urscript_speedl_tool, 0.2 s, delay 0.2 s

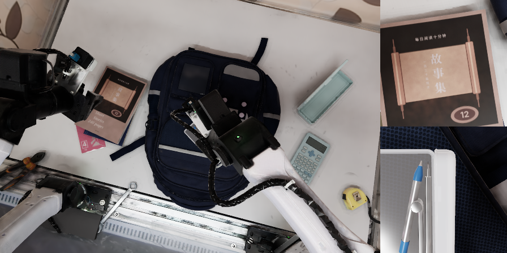R 61 628 79, -11 98 17, 73 -4 68, 26. L -248 581 181, 28 87 40, 83 -1 -56, 53. Camera 749, 0 99 17, 100 0 0

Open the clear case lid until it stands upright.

speedl(in_tool([0.036, -0.023, -0.081, -0.17, -0.13, -0.02]), a=5) # right
rq_move(182) # right
speedl(in_tool([0.000, 0.000, 0.000, 0.00, 0.00, 0.00]), a=5) # left
rq_move(108) # left
